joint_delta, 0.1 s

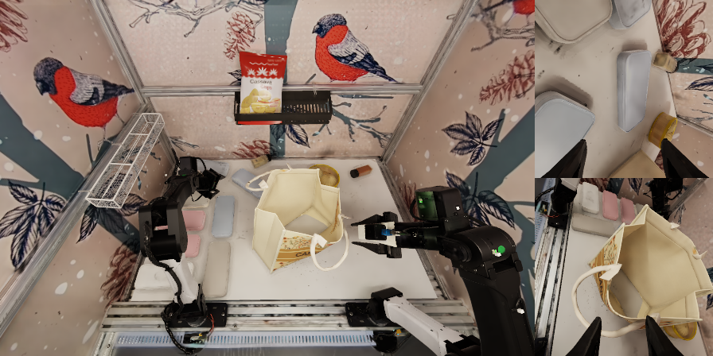R joints 14 52 88 -86 -40 -69, 126 -166 360, 31 74 -60, 91 -6 41, 41. L joints 7 108 79 -25 32 -55, 480 275 125, 55 -45 -70, 55 -43 71, 66. Camera -124 58 887, 64 1 -77, 0 -100 -1

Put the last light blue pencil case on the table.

R500501499478502490501 L504475513501518508500
